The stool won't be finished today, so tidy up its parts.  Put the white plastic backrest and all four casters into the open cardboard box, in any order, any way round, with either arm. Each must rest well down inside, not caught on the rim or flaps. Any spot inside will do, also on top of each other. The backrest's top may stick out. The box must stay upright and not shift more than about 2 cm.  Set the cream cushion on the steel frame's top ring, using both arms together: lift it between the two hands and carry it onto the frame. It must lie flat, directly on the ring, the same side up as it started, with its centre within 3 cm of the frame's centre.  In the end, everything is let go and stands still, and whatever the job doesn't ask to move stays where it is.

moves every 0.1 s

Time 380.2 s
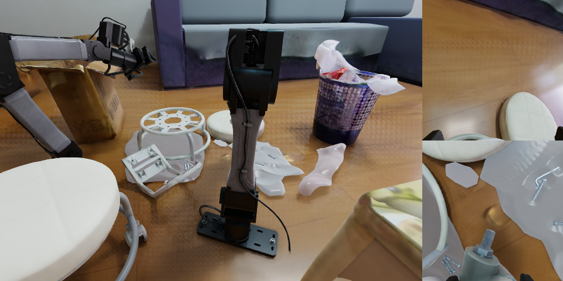C530 R527577419490596527589521460048 L436548477542541581582445485087

R487491519500515508490 L528473470507507483500
R490493516500513507490 L522470476508506484500
R489494515500513507490 L521470476507506484500
R488494515499514508490 L522473473507506483500
R486492518499515509490 L527476467505508482500
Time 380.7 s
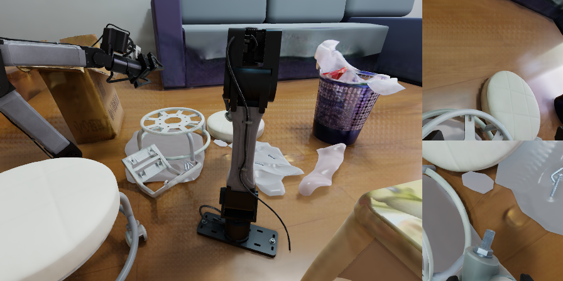C530 R522574423486594530579529446048 L447554464553542573576438480087

R488494516499513508490 L521473474506506483500
R488494514499513508490 L519472475505506483500
R487494514499514509490 L520473472505507482500
R485492517499515510490 L524476465503509482500
R488494515499512508490 L519473473504507483500
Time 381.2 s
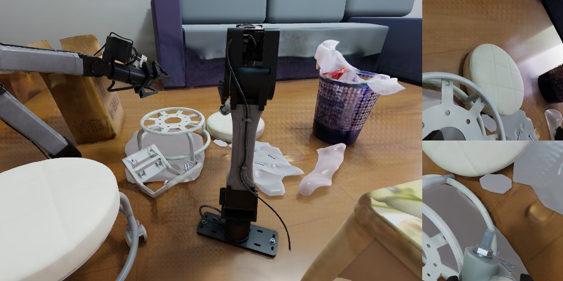C530 R518570428481593533567536435048 L454560452563544564570432478087

R487494515498513508490 L518473473503506482500
R486494514498513509490 L517475470502507482500
R484492516498515510490 L520479463501509482500
R487495513498512508490 L516474473502506483500
R485493515497514510490 L518476475501506482500
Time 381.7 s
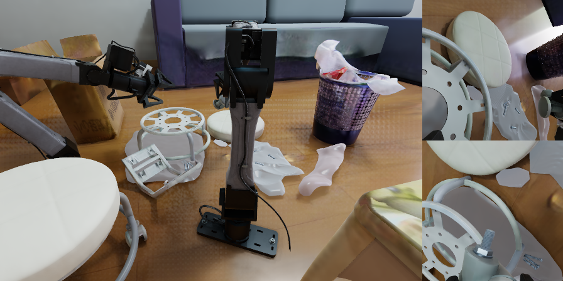C530 R513567431477591534553541426048 L460565440571546553564427477087

R481492516496516512490 L522478475500506482500
R482493516497514511490 L521479477501506483500
R479492516496516513490 L524476488502504483500
R477490516495518514490 L528475501504502484500
R472489517494518515490 L526475505504501485500
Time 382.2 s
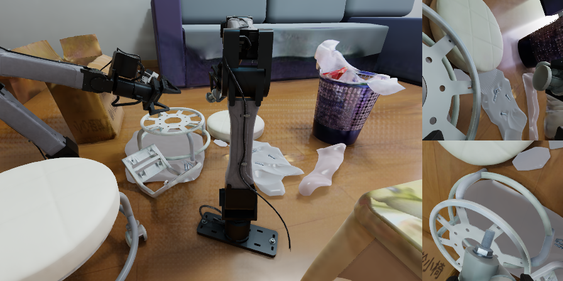C530 R506563436471589536533545417048 L467570434576546546560423478087

R469491514494516514490 L520473505505501486500
R475495510495512511490 L514464503506500485500
R479499506495508508490 L511461502507500485500
R482501505497504505490 L510463502506500486500
R484501505498502504490 L509464502506500486500
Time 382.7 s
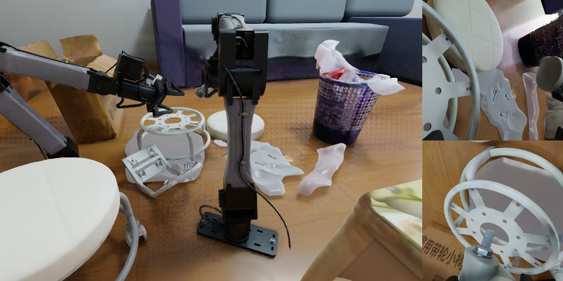C530 R497560437465587536519544412048 L469571434577546545559423478087

R485502504498500503490 L509465502506500487500
R487502505 L509465502506500487500
R488502505 L509465502506500487500
R490502505 L509465502506500487500
R490502505500499501490 L509465502506500487500
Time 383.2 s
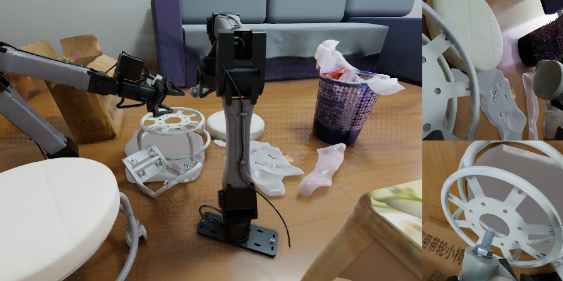C530 R493560436463586534519543412048 L469571434577545545559422478087

R491502505 L509465501506500487500
R492502506 L509465501506500487500
R494502506 L508467501506500488500
R496502507 L507468502506500488500
R497502507 L506469502506500489500
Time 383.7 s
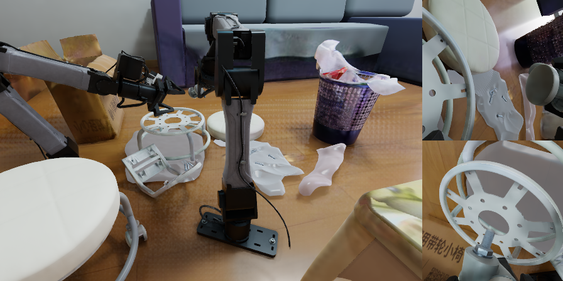C530 R491560436463586533520543412048 L470570434578543545557421477087

R497502507 L506470501505500489500
R497502507 L506471501505500489500
R497502507 L506471501505500490500
R497502507 L506471501505500490500
R497502507 L506471501505500490500
R498501506 L506471501505500490500
